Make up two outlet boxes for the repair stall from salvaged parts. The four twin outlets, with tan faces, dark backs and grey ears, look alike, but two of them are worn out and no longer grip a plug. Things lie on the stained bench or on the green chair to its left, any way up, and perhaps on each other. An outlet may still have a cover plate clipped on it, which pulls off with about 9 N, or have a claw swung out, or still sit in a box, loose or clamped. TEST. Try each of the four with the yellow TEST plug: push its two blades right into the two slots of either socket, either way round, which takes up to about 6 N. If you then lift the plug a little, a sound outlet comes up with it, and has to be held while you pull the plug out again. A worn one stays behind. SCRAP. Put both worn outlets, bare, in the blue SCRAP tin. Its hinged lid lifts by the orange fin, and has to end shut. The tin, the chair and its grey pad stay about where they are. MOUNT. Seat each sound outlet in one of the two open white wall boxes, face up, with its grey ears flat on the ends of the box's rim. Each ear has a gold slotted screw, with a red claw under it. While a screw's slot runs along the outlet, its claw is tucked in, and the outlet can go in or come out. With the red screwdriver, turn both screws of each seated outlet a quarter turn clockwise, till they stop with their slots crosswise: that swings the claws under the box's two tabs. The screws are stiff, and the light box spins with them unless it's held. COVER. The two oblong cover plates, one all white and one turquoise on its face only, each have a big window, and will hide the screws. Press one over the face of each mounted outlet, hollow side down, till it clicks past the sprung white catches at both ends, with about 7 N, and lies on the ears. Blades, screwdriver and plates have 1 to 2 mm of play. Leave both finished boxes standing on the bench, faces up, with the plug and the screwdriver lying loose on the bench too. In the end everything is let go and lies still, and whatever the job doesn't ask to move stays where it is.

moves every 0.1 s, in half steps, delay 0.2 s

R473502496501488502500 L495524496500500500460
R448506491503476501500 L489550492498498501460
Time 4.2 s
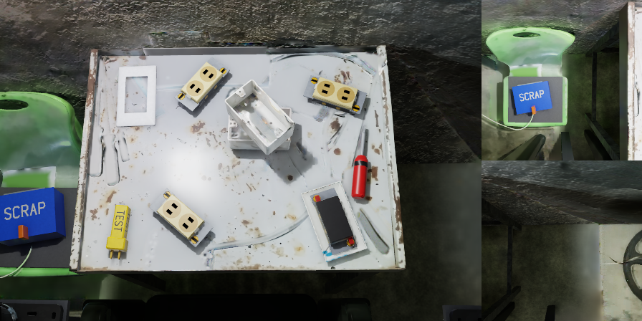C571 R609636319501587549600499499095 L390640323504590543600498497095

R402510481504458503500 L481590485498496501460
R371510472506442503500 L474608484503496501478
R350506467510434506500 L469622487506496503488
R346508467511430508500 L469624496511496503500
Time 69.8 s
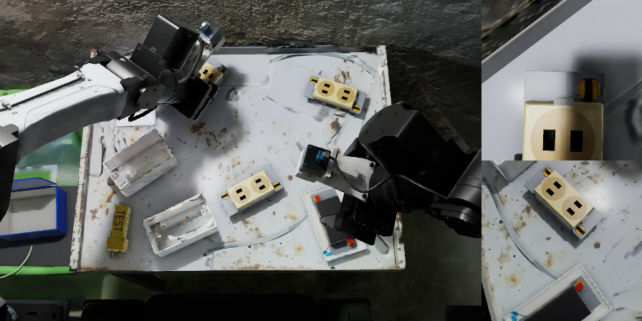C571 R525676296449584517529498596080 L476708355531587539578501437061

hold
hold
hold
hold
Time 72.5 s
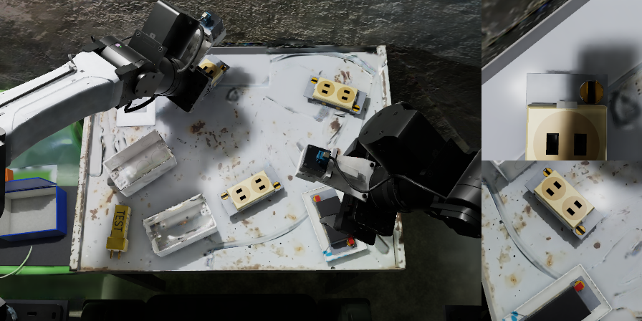C571 R525676296449584517529498596080 L475699353530588536577500436039

L504502428504504498490
L507518465507502496490
L505524488508500494490
L506520503512498492490
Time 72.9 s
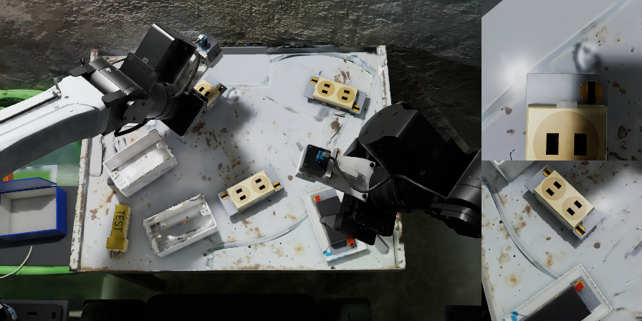C571 R525676296449584517529498596080 L474701340530590533575499434039

L507522510512498492490
L505522509511498494490
L503522505507500496490
L501522502
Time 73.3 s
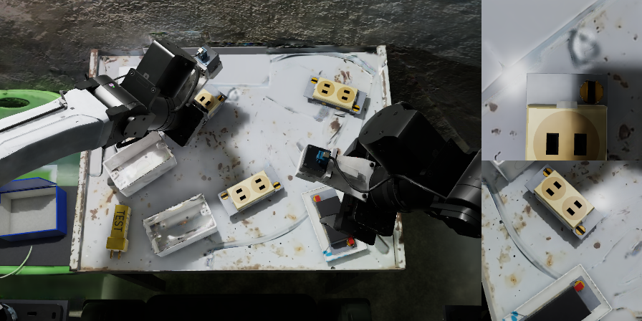C571 R525676296449584517529498596080 L475705341532588535575499434039

L498522501
L498516501
L497512499
L497508499
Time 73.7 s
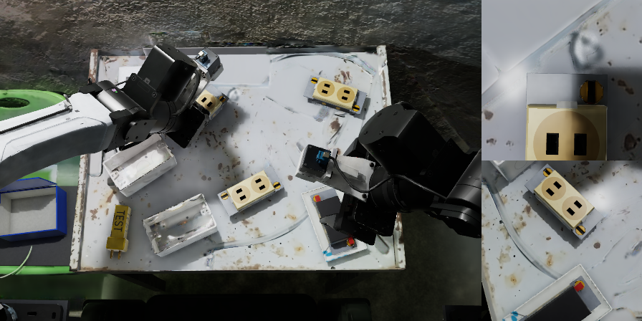C571 R525676296449584517529498596080 L475707341533587536575499434039

L497508499
L496508497
L496508497
L496506497
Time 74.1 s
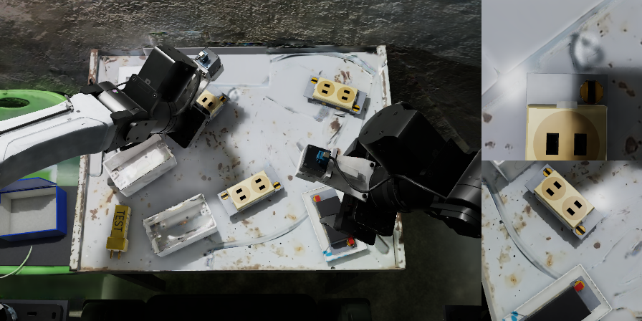C571 R525676296449584517529498596080 L475708341533587537575499434039

hold
hold
hold
hold
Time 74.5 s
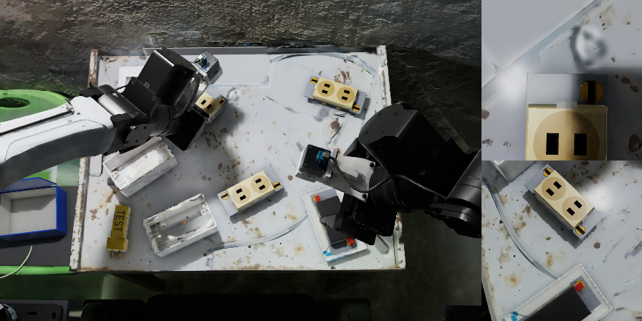C571 R525676296449584517529498596080 L475709341533587537575499434039

L500500500500500500520
L499500498500500500520
L499500498500500500514
L498502496
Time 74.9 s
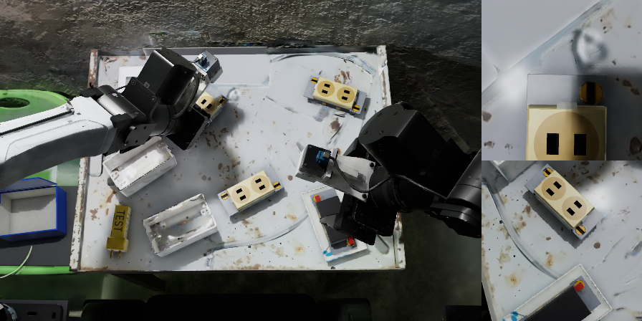C571 R525676296449584517529498596080 L475708341533586538576500434057

L498502496
L498500496
L498500496
L498500496
L498500496
hold
L498500496
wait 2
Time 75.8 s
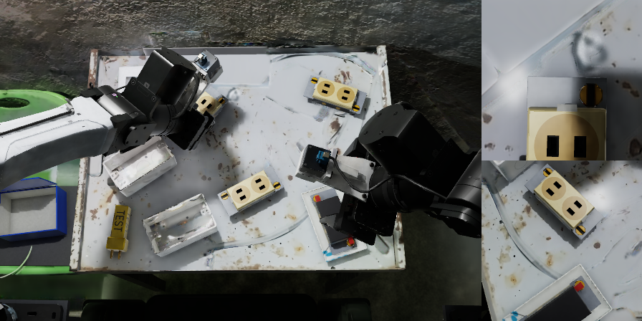C571 R525676296449584517529498596080 L475708341533587538576500435058

hold
hold
hold
R506506524498500496495 L500480500
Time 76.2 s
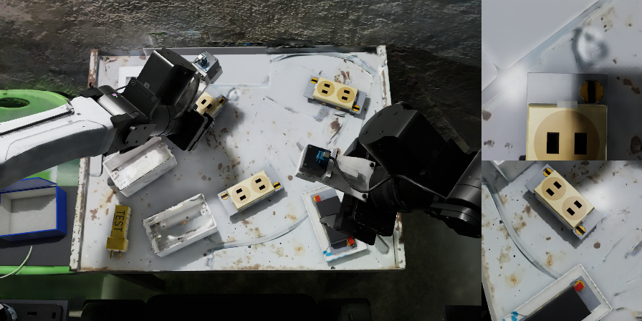C571 R525676296449584517529498596080 L475709341533587537576500435058

R512512545498502492495 L498464501
R522524586495502487494 L497438499
R527530614493504481494 L501412502
R532536632492502480494 L506402508504500495500
R536538635491500478494 L506406508504500495500
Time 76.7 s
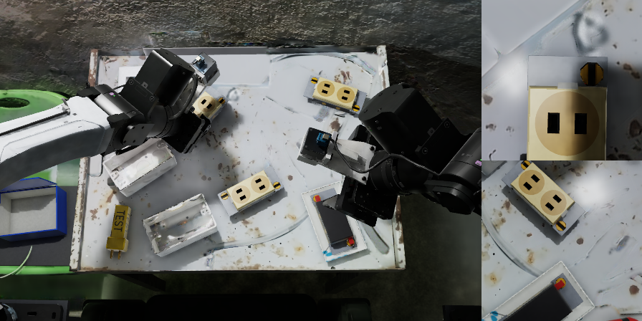C571 R528679307454587517533498594071 L473705339531588535576500435058

R537540629490498476494 L503438505
R540540626487498475494 L500468500
R538540609487496475500 L501482502
R540540594487498475500 L504482507
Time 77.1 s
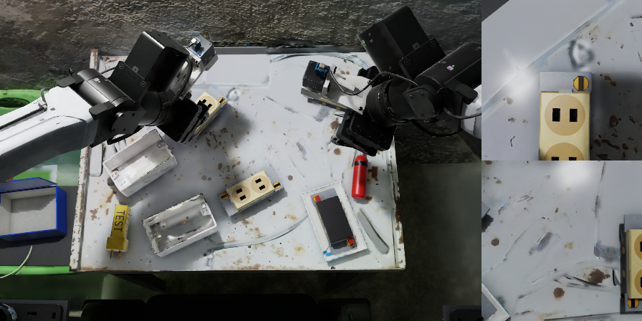C571 R533685332464592516537498593063 L473696339532588536576500435058

R538534561487498480500 L507480510
R535528541488498481500 L508478512504500495500
R528522515490498485500 L508480512504500495500
R519518502492498488500 L506484508
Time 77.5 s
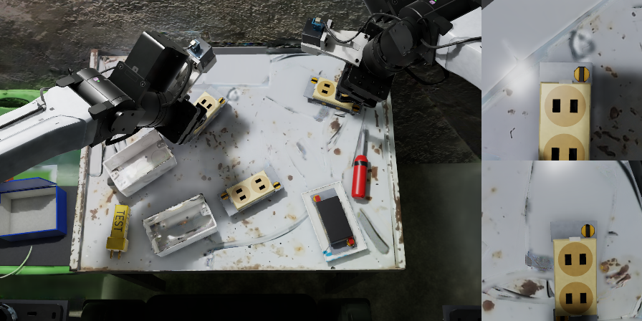C571 R536689347471595514537498593062 L473695339531588536576500435058

R517516494491498491500 L503490505
R513516495492498493500 L502492504
R512514498495500494500 L501494502
R511514499495500494500 L501494502
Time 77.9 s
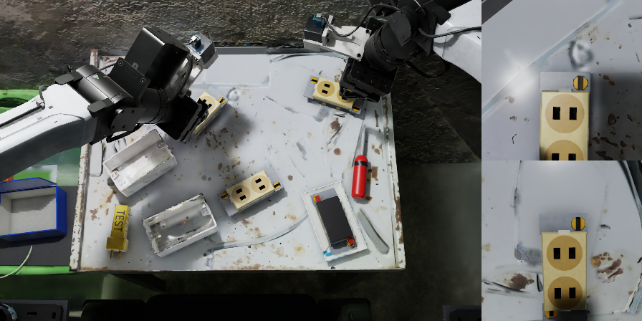C571 R537689347473596512536499593062 L474694340532587536576500435058

R511514499495500496500
R509510500
R507504501
hold
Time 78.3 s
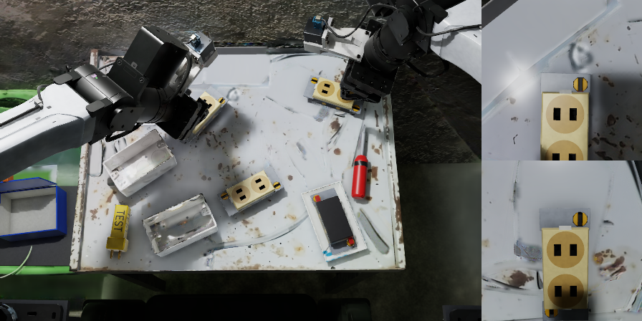C571 R538691347475596510536500593062 L474693340532587537576500435058

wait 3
R490518503
R485538506
R479560507
R479572507
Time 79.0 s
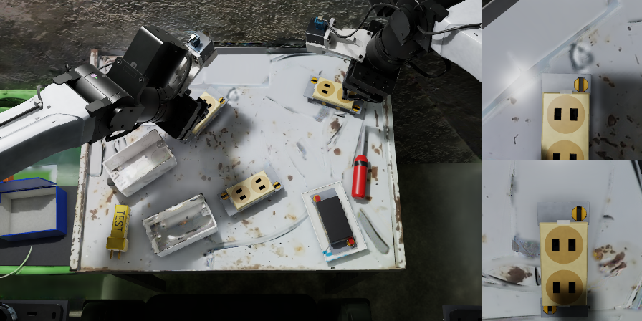C571 R539692348475596510536500593062 L474693340532587537576500435058

R482562500
R482554500
R483542502
R485542501
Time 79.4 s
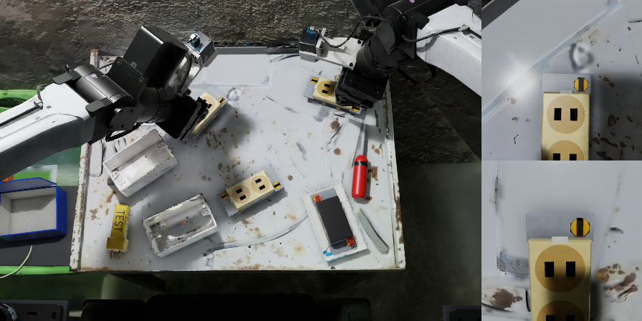C571 R537701349476597509535500594062 L474693340532587537576500435058

R487542496
R489536492
R489532492
R490528494
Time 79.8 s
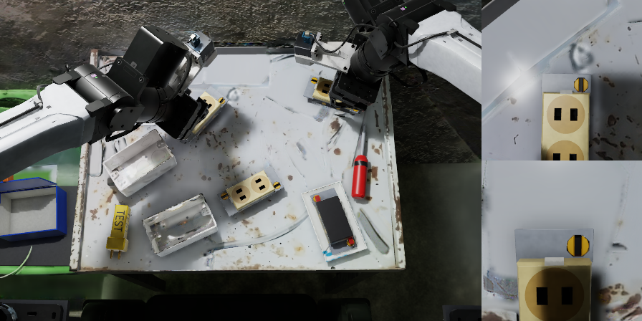C571 R536706350475596510535499594062 L474693340532587537576500435058

R490532494
R491534491
R492534488
R494526488
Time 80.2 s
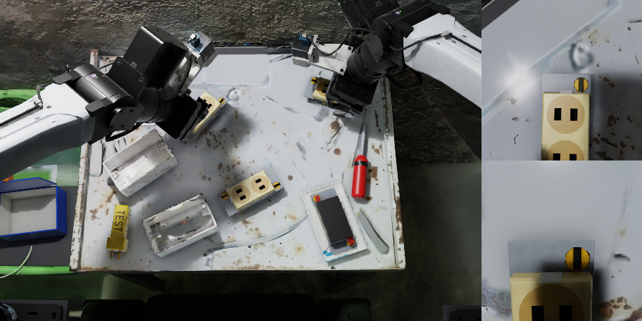C571 R535708351475596511535499594062 L474693340532587537576500435058

R494520489
R496516488
R496516488
R498516488
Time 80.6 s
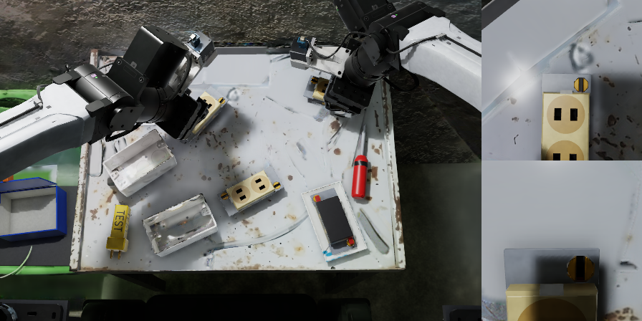C571 R534709351475596511535499594062 L474693340532587537576500435058

R497516486
R496514488
R496508493
hold
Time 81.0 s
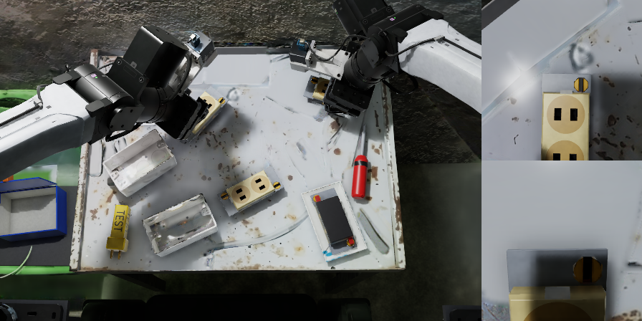C571 R534711349475596510536500593062 L474693340532587537576500435058

hold
hold
R503500501500500500493
R503500501500500500493
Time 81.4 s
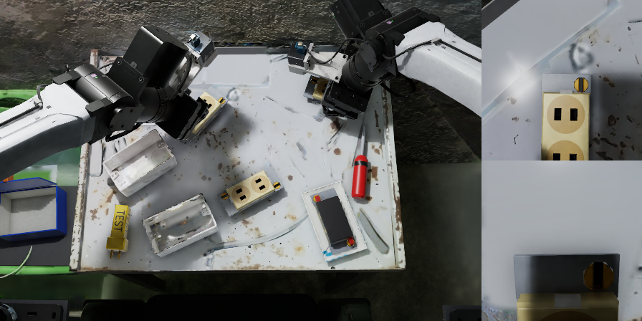C571 R534711349475596510536500593062 L474693340532587537576500435058

R502500499500500500486
R503498501500500500486
R501498502500500500486
R501498502500500500486
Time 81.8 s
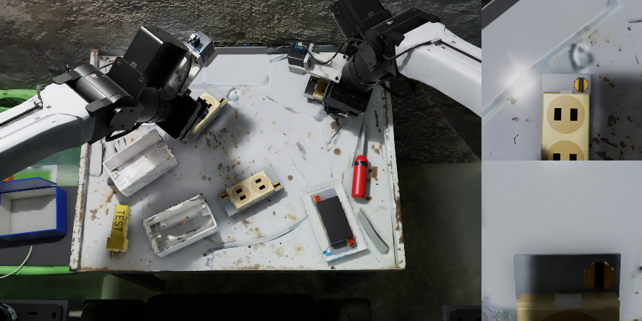C571 R534712349475596510536500593043 L474693340532587537576500435058

R500498500500500500488
R500498500500500500489
R500498500500500500493
R500498500500500500493
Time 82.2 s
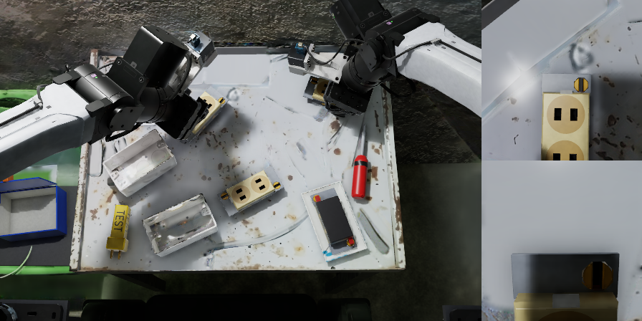C571 R534712349475596510536500593039 L474693340532587537576500435058

R500498500500500500493
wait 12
R500482500 L484492490
R500468500 L468482481
R500440500 L447470467502498499500
R499416503 L431470453
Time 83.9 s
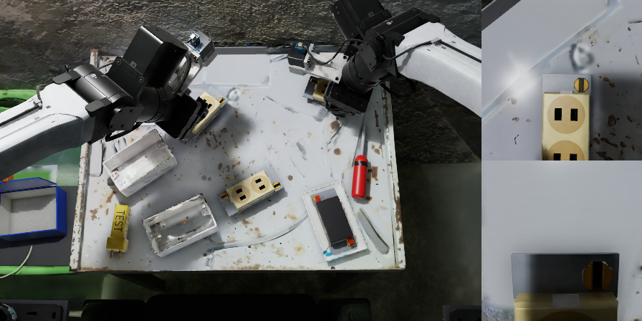C571 R534711349476597509536500593039 L473692340533586538576500435058

R488404486504496503490 L439482451
R480400465504490503490 L451496458495500503500
R460412417504478503490 L471514465491502505500
R437426382506466503490 L481524472489502506500
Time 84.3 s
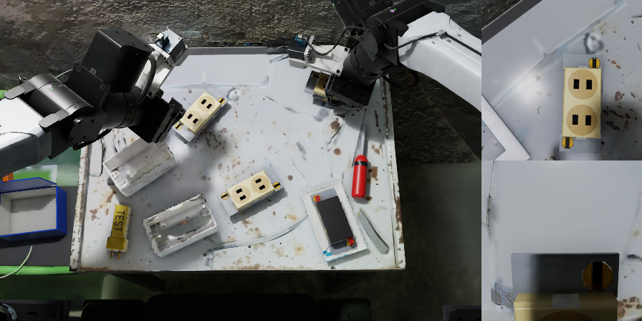C571 R534704348477597507536501593039 L464683336535584543577501436058

R426444352505460504490 L486526478491502505500
R425462341504456503490 L487524480491502505500
R426476349504458503490 L488524481491502505500
R429484354505460504490 L489520483493502504500
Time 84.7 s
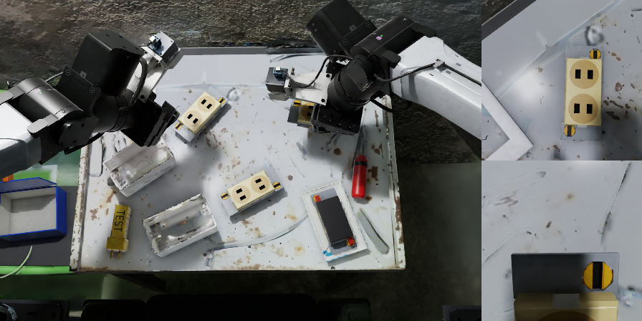C571 R522696326476597503516502599039 L463684335534584541577500436058

R429492363505462506490 L490518485493500504500
R430496369505464509490 L494512489
R437496386505470509490 L497504495
R442496401505476509490
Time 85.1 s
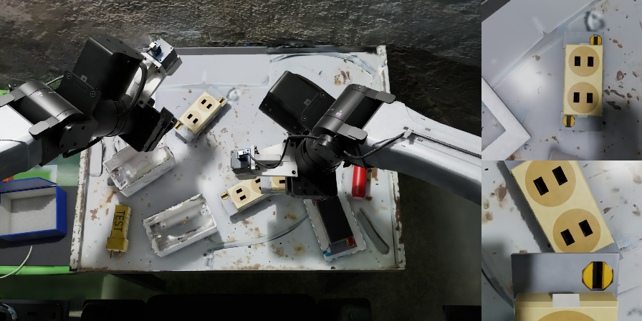C571 R511698300478597496492503600039 L462686333533586539576500435058

R459502433505484509490
R474514462505492509490
R486526487504498507490
R494532501504502507490
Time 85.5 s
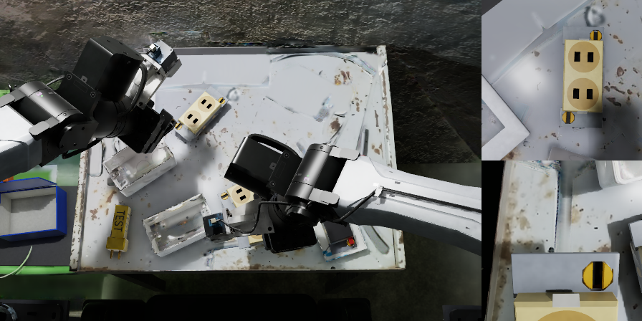C571 R503701286477597493478502598039 L462687333533586538576500435058

R492534506504502507490
R493540508503502505490
R493538508
R495534507
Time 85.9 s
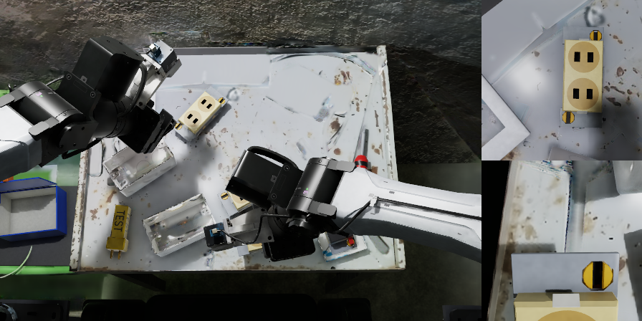C571 R503705285475597494478501598039 L462686333533586538576500435058

R497526506
R497522506
R498518505
R500514504
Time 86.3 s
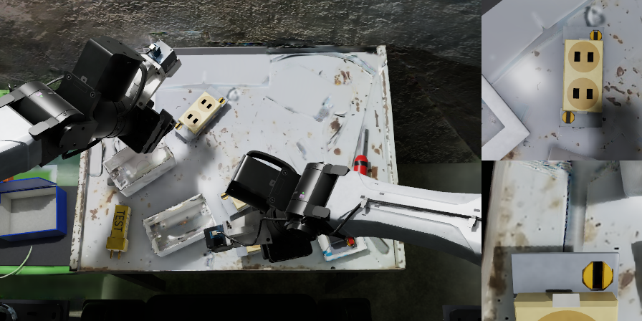C571 R503709286475597494478500598039 L462686333533586538576500436058

R502510504
R502508504
R504508503
R504508503
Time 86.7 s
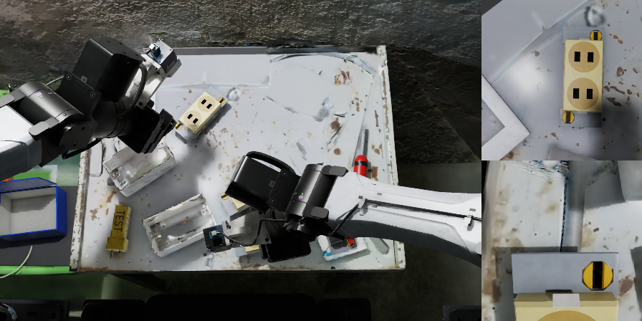C571 R502710286474596495478500598039 L462686333533586538577500436058

R504508503
R502506504
hold
hold
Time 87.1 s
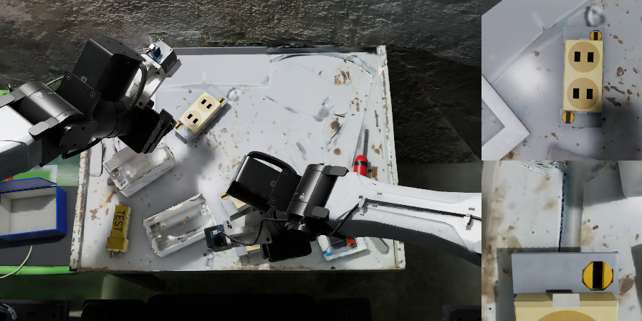C571 R503711286474596495479500598039 L462686333533586538577500436058

hold
hold
R502500499500500500520
R502500499500500500520
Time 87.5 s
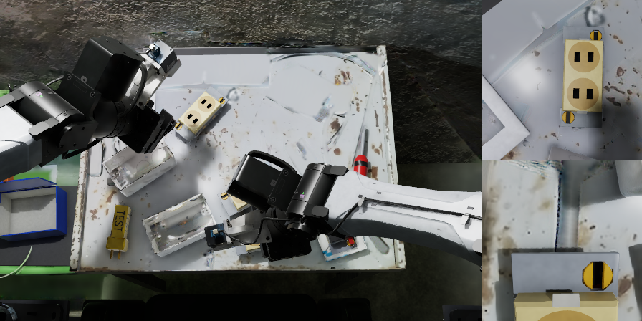C571 R503711287474596495479500598039 L462686333533586538577500436058

R502500499500500500514
hold
hold
hold
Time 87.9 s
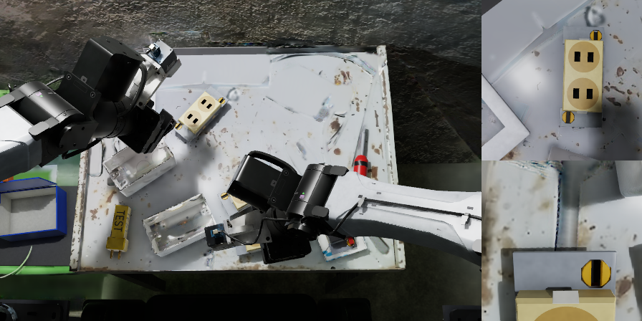C571 R503711287474596495479500598058 L462686333533586538577500436058

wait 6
R500484500
R502472499
R501454502
R499434503
R494410505503502505500
R493396508504504507500
R507410510501524502500
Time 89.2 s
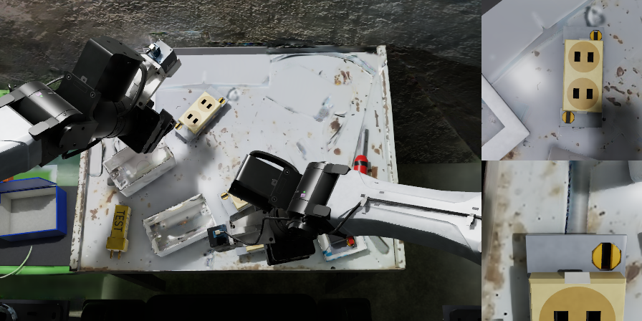C571 R504707286476597494479501598058 L462686333533586538577500436058

R523432510497542495500
R545454513492566488500
R554462517491584487500
R558462520493598486500
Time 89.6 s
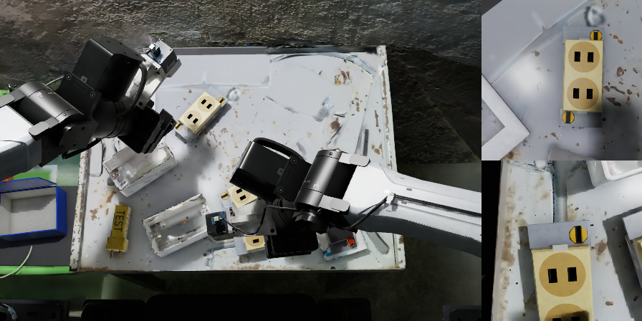C571 R506698287477597496494502600058 L462686333533586538577500436058

R563464517493604486500
R566470515491606482500
R570474513491606482500
R571474515490608480500
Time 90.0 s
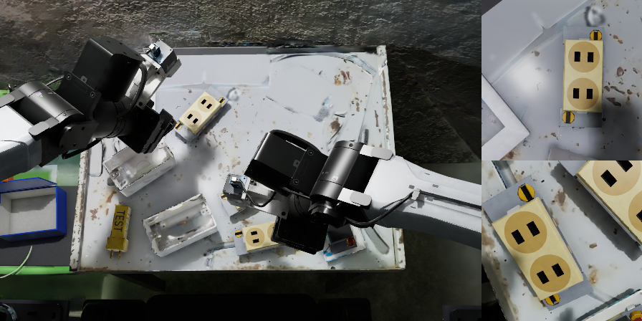C571 R514693290483598501540506592058 L462686333533586538577500436058

R568472514491608482500
R563470513492598484500
R554468513495588487500
R539466509499568489500
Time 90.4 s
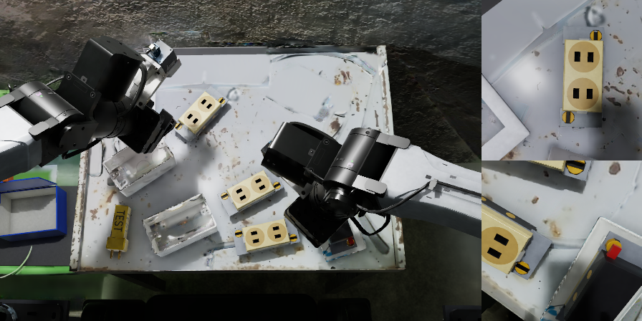C571 R524692292494600500580504560058 L462686333533586538577500436058

R529466508501554493500
R515470508504534498500
R508472507504520500500
R504476507505512502500
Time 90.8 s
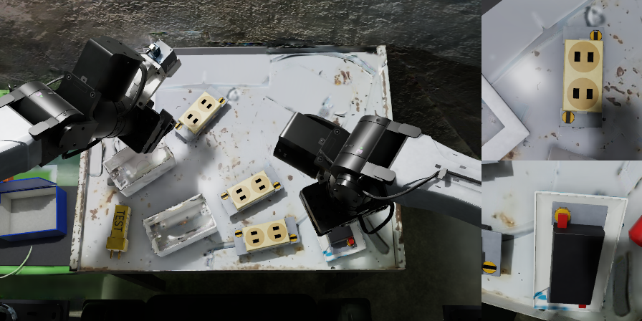C571 R529691292500600498594501535058 L462686333533586538577500436058

R501476506505506502500
R501476506505504502500
R499476507505502502500
R499480507505502502500
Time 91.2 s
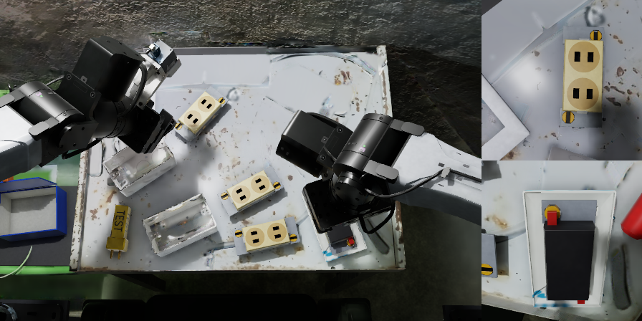C571 R530690292500600498595500531058 L462686333533586538577500436058

R499486507
R502496504
hold
hold
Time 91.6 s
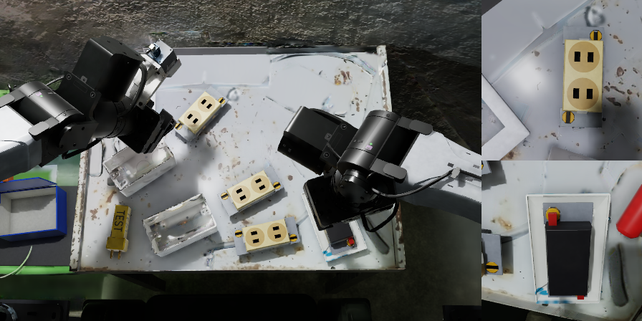C571 R530688293499600501595501530058 L462686333533586538577500436058

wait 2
R500522500
R502542499
R504566498
R506580499
R501564502
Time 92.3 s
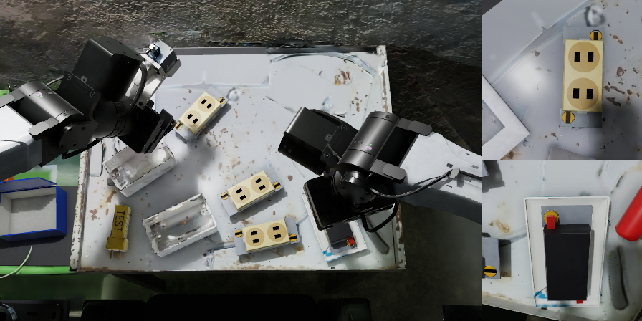C571 R530691293500600501595500530058 L462686333533586538577500436058

R494560505
R493560504
R497564499
R501560497
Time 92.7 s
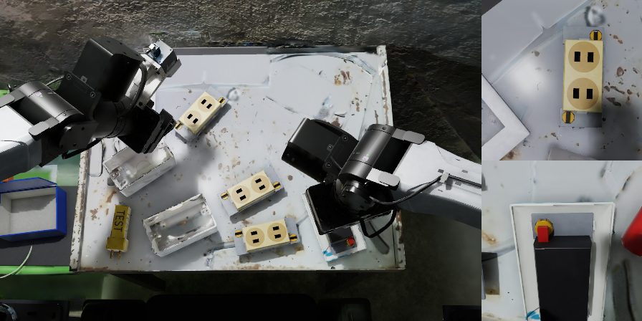C571 R530697293498600502596502529058 L462686333533586538577500436058

R501548497
R501544497
R504544495
R506546495497498495500
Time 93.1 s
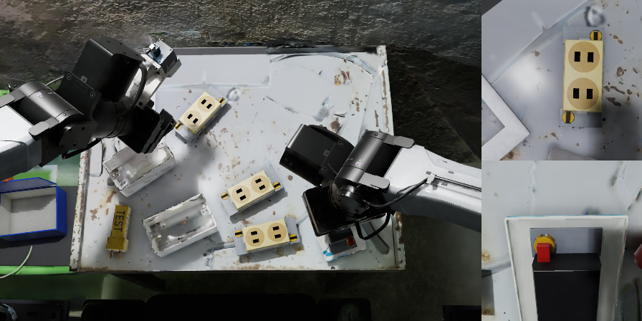C571 R530702294497600502596502529058 L462686333533586538577500436058

R508548494497498495500
R506546495497498495500
R508540494497498495500
R507534492495498496500
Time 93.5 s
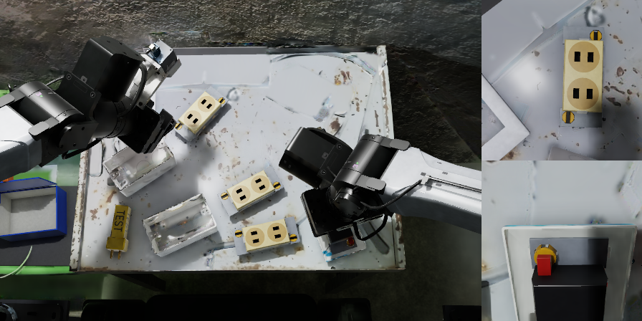C571 R530705294497600502596502529058 L462686333533586538577500436058

R507530492495498496500
R509530491495498494500
R509530491495498494500
R511528490495498494500
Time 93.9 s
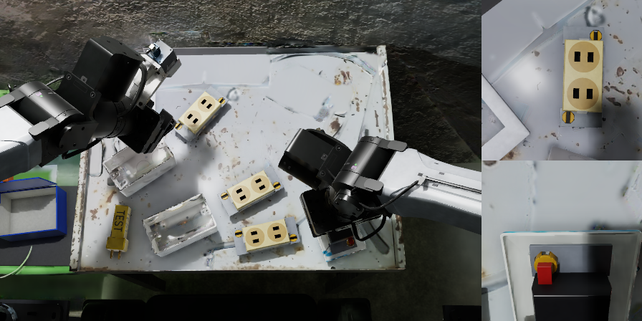C571 R529705294497600503596502529058 L462686333533586538577500436058

R509524491495498496500
R506512495
R499504498
hold
